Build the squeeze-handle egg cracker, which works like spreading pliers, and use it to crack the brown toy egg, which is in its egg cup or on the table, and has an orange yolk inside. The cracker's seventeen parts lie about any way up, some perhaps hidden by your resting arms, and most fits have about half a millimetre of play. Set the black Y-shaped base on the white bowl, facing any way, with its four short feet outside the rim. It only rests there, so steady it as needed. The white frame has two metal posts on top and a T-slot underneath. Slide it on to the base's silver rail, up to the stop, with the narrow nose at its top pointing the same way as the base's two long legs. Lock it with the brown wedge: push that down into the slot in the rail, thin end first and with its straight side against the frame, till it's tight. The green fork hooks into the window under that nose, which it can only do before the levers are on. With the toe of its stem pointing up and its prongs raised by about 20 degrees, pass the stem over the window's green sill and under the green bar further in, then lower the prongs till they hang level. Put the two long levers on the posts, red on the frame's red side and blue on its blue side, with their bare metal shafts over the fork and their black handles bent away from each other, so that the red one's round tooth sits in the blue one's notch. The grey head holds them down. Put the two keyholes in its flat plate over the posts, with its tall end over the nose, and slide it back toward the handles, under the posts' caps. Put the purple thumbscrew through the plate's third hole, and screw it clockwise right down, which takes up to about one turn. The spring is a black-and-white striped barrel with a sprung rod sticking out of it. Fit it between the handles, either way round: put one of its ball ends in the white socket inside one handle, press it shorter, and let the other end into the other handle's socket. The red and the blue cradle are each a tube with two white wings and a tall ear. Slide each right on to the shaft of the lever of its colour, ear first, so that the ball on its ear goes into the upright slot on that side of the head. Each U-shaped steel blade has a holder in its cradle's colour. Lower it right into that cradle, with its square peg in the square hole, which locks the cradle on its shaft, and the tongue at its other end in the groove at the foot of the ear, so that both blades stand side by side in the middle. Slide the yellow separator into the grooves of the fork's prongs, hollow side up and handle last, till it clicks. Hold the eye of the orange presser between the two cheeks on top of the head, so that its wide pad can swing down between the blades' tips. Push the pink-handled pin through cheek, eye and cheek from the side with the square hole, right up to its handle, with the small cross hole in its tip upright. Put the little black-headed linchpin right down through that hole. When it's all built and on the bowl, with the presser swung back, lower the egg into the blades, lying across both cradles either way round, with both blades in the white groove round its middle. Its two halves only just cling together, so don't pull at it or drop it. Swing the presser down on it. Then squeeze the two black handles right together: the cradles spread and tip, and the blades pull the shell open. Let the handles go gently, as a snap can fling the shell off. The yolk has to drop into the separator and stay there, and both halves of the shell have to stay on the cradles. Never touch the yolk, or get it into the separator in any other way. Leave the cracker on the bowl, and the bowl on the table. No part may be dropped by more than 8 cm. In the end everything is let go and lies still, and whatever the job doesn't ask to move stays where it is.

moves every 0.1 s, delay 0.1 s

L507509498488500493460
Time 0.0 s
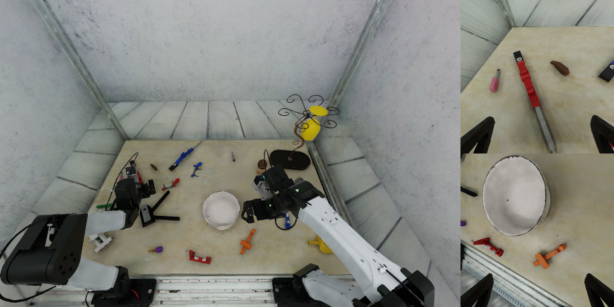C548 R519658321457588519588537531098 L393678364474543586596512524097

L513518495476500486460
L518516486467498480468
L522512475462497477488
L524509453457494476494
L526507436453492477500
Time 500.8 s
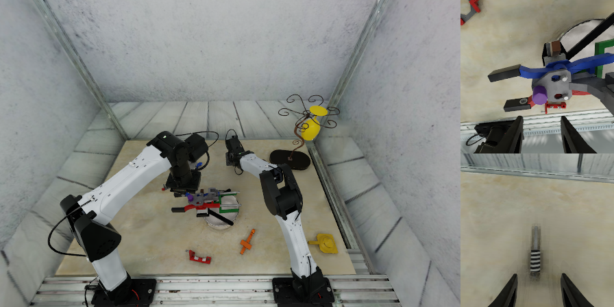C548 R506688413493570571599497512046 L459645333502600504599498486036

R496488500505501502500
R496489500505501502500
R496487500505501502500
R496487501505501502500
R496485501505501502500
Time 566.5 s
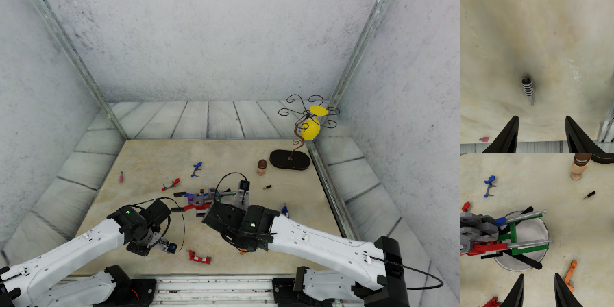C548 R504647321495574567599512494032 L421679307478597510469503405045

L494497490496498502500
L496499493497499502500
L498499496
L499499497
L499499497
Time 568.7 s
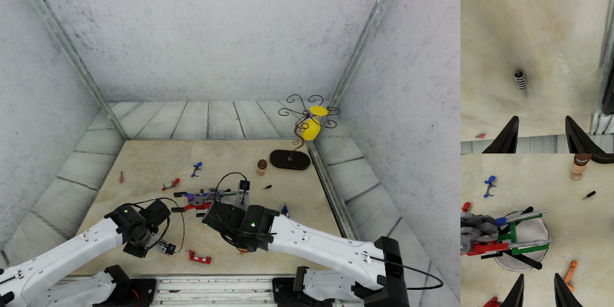C548 R504647321495574567599512494032 L420677304476597507470499405045

hold
L500492515496498486500
L501484529493495472500
L501492532495497474500
L507506525497506481500
L512513510498511489500
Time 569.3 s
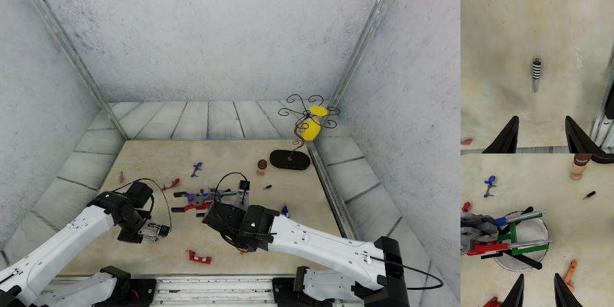C548 R504647321495574567599512494032 L416673312493600501482499402045

L508509505500508493500
L505505502501505496500
L502505500500503497500
L501505499
L501505499
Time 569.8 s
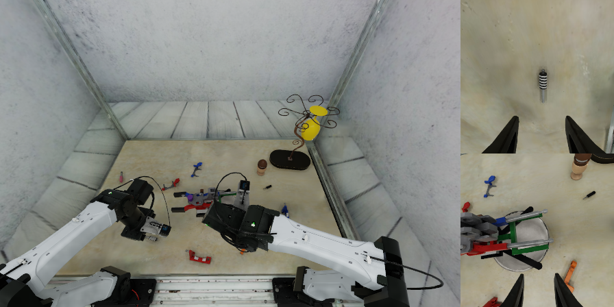C548 R504647321495574567599512494032 L419675314499600500475499403045

L501505499
L500505499
L500505499
L500505499
L500505499
L500505499
L500504499
L501502500
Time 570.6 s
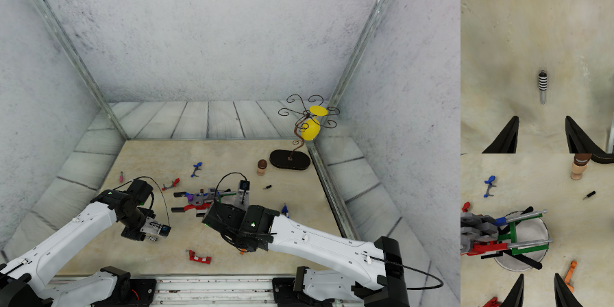C548 R504647321495574567599512494032 L419676314500600499474499403045

hold
hold
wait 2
L499515500
L499526500
L498529500
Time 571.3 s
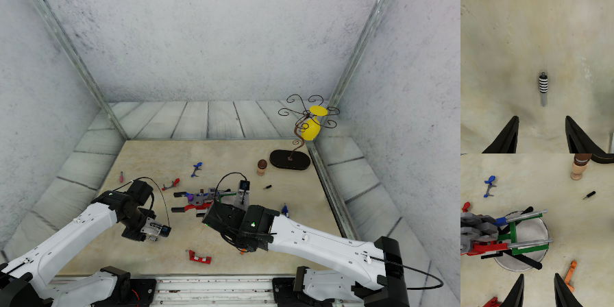C548 R504647321495574567599512494032 L419678314501600499474499404045

L500526504
L500521508503500499500
L501519507
L501516506
L501513506
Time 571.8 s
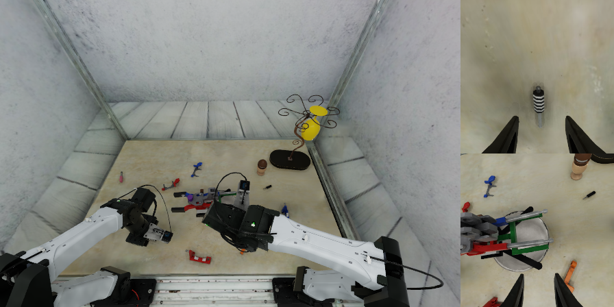C548 R504647321495574567599512494032 L418688313501600498474498404045

L501508505
L500507504
L500508502
L500510501
L500511500
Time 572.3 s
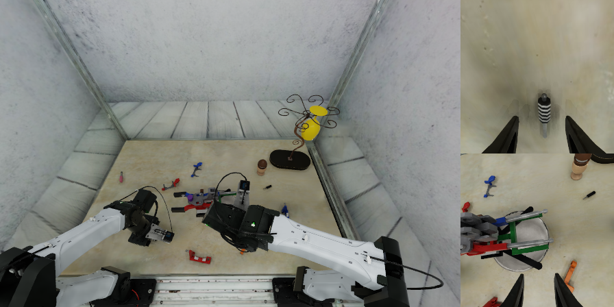C548 R504647321495574567599512494032 L419692314501600500473500404045

L500508501
L500505501
L500502501
hold
hold
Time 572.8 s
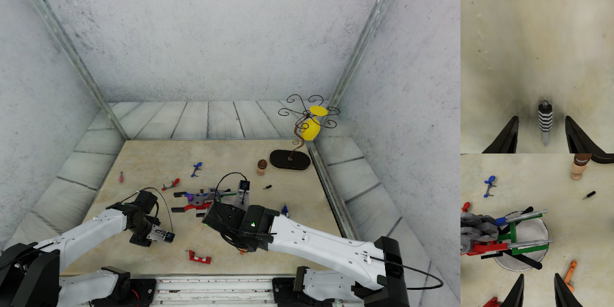C548 R504647321495574567599512494032 L419694314501600500473500404045

hold
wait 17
L500503500
L500505500
L500507500
L501507502
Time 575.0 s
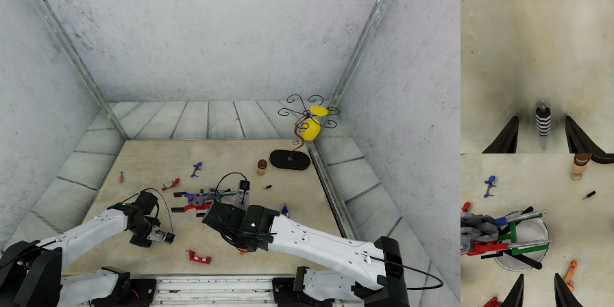C548 R504647321495574567599512494032 L418695314501600499474499404045

L500500500
L500500500
L500499500
L500498501
L500497501
L500496501
L500495501
L500495501
L500495501501500500460
L500495501501500500460
L500495502501500500476
L500495502501500500489
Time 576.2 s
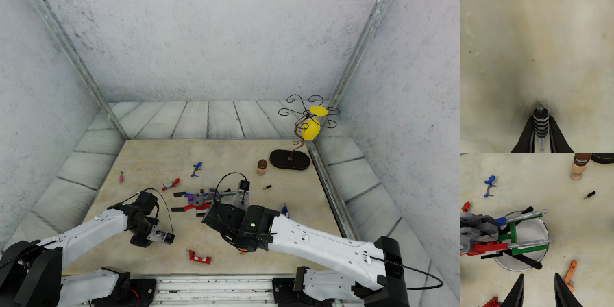C548 R504647321495574567599512494032 L418695314501600499474499404012

L501495502501500500489
L501495502501500500489
L501495502
L500495502
L500495502
L501496502
L501496503
L501495503
L501496503
L501496503
L501495503
L501496503
L501495503
L501495503
L501495503
L501496503
L501495503
L501496503
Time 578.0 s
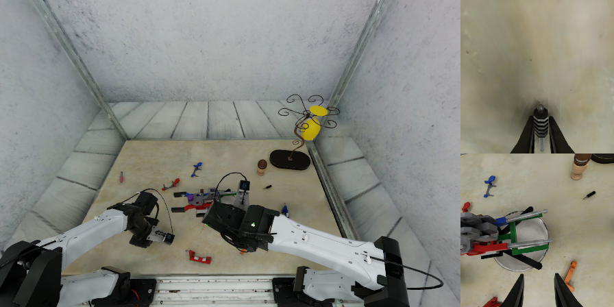C548 R504647321495574567599512494032 L418695313501600498474498404012

L501496503
L501496503
L501496503
L501497503
L501497504
L501497504
L501496504
L501497504
L501497504
R482483507496496497511 L501482504
R464467514493492494511 L501468503
R450458520490487492506 L504450506502498498490
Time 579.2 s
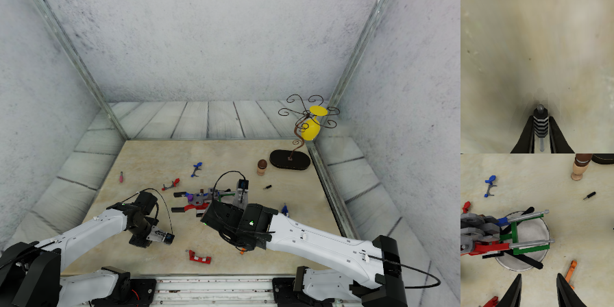C548 R500645322495574567599512495040 L418693313501600498474499404012

R453465520487484488500 L506441504502496497490
R471487515487486486500 L511433503501485495490
R483504512488488487500 L515428501501475492490
R499514503490491489500 L517427501501464489490
R503510499493494493500 L518430501500456487490
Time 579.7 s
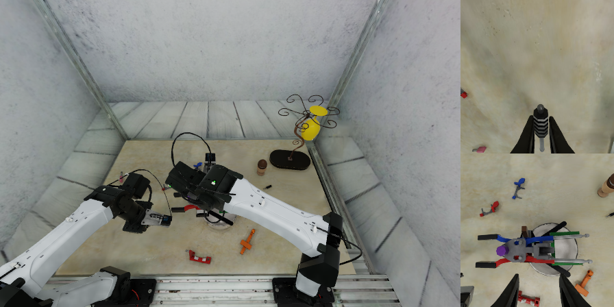C548 R481633332492581559600504507043 L422667320507599509488510401012

R503504497496496496500 L517439499498451486490
R501501498497498498500 L516446500497448485490
R501500499498498499500 L514455501496447484490
R500501499 L513460504495446483490
R500502499 L512465506494446483490
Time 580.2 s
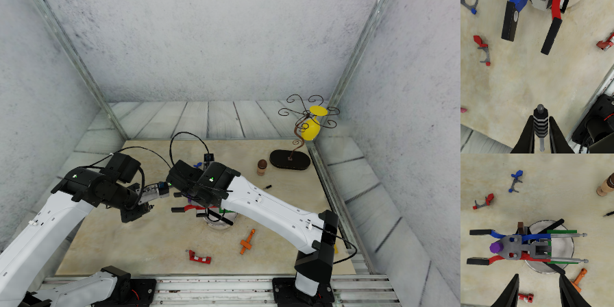C548 R482635332494583556599501510043 L427643321517597519545509411012

R500502499 L512468509494446482490
R500502499 L512473511494446482490
R500502499 L512476513494446482490
R500502499 L512482515493447482490
R500502499 L512485518493447482490
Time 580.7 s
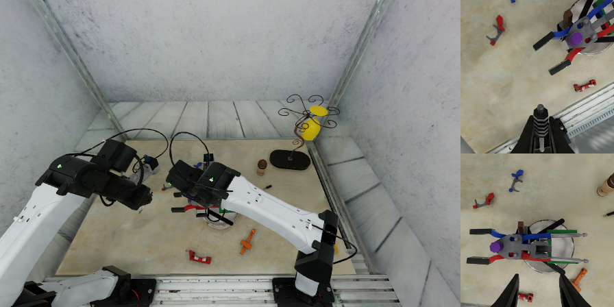C548 R482635332493583555599501511043 L431632322523594526589491455012

L511492521492447483490
L511497523492446484490
L510506527491446485490
L509512531492446486490
L506525533492446489490
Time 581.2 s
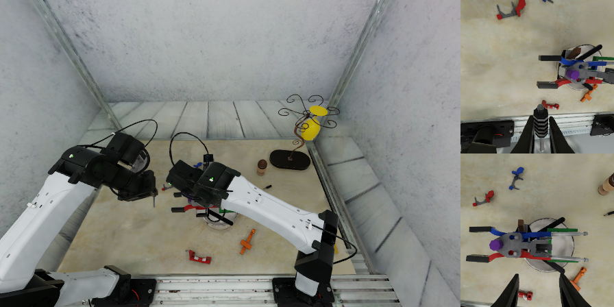C548 R482635332493584554599500512043 L435632326522594526594472519012

L504537533490446492490
L502548527492456496490
L501550524495467499490
L499532518500479500490
L500513517504488501490
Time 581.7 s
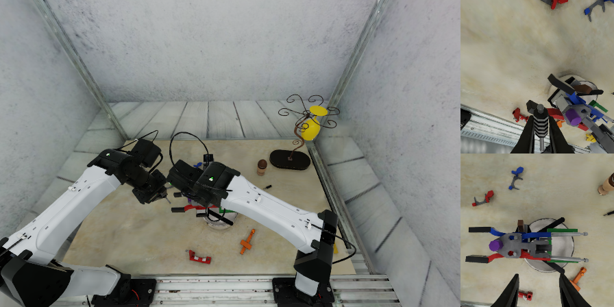C548 R482635332493584554599500512043 L438648331517597519570475567012

L500501516506493501490
L499501512505496502490
L498502509504497503490
L497502508503497503490
L497502507503498503490
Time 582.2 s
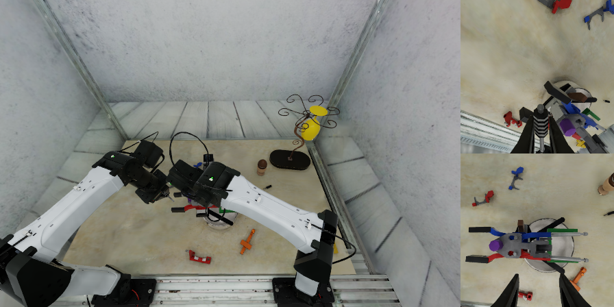C548 R482635332493584554599500512043 L439649333517596522564472571012

L497502507503498504490
L497502507503498504490
L497502507503498504490
L497502506503499503490
L497502506503499503490
L498502505502499503490
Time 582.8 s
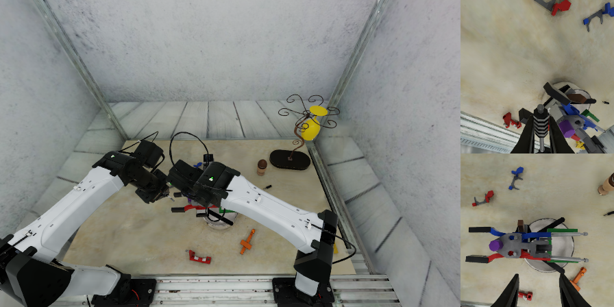C548 R482635332493584554599500512043 L439649334516596523564472572012

L498502504502499503490
L498502504502499503490
L498502504502499502490
L498502504
L498502504
L498502504
L498502503
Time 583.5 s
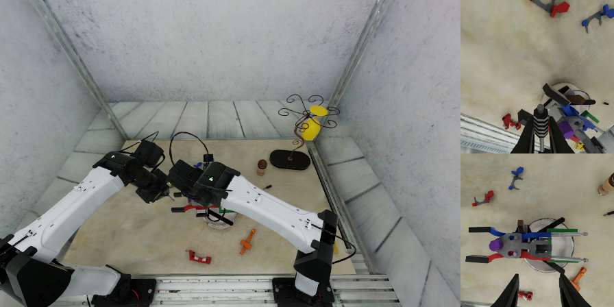C548 R482635332493584554599500512043 L439650334516596524564471571012

L498502503
L498502502
L498501502
L498501502
L498501502
L498501502
R500509507499501499500 L498501502
R500516512499501498500 L498501502
R499520515499501497500 L498501502
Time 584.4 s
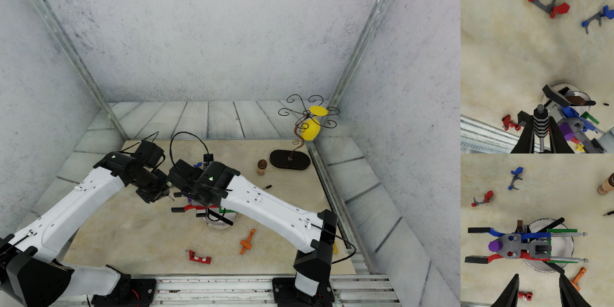C548 R482636333494584554599500511043 L439650334515596524564472571012

R497517510 L499500502
R496516507
R496515506
R497515507
R497513507
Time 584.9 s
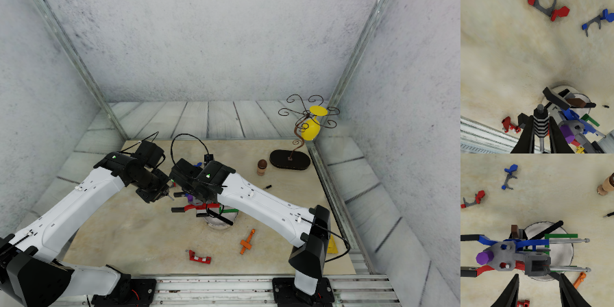C548 R483641337497585553599497510043 L438650335514596525564472572012

R497510505
R496510504
R497511504
R497512505
R498511505
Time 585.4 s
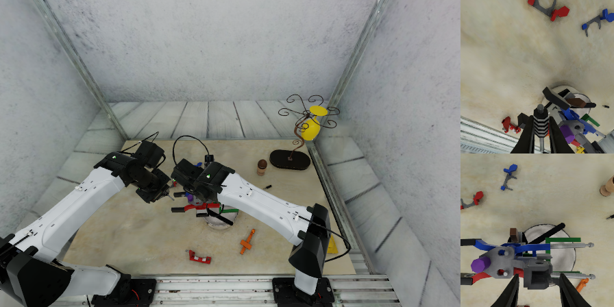C548 R482644338497584553599497510043 L439650335514596525564472572012

R497508503
R497506501
R497506500
R498506500
R498506500
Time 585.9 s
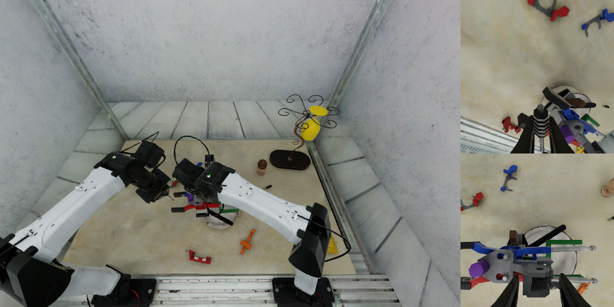C548 R482645339497584554599498510043 L439650335514596525564472572012

R498506500
R498506500
R498506500
R498506500
R499506500
R499504499
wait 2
